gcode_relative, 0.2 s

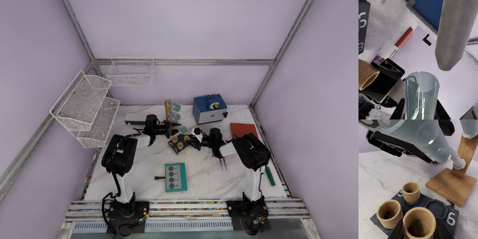R 372 -12 75, 33 91 -23, 94 -34 0, 36. L 410 43 152, 27 -94 -18, 64 4 77, 28. Camera -120 54 882, 63 -1 -78, -1 -100 1

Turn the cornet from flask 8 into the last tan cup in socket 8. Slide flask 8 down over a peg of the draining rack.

T1 G91 G1 X0.0 Y0.0 Z0.0 A0.0 B0.0 C0.0 S24.0
T2 G91 G1 X-0.2 Y0.4 Z-0.2 A0.0 B0.1 C-0.2 S14.6
